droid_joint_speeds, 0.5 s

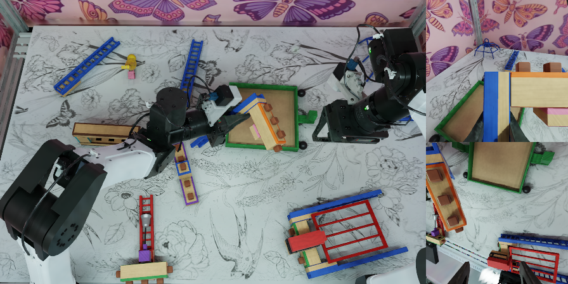R joints 4 94 93 -84 -21 -1, 297 -219 219, 4 38 -93, 12 -92 -37, 55. L joints -33 115 59 42 34 11, 389 -62 149, 37 -91 -20, -93 -37 -5, 23. Camera 3 2 866, 40 0 -92, 0 -100 0

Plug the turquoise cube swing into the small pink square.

[0.33, 0.13, 0.17, 0.29, -0.17, 0.08, 0.40, 0.04, 0.05, -0.02, 0.15, 0.09, 0.05, 1.00]
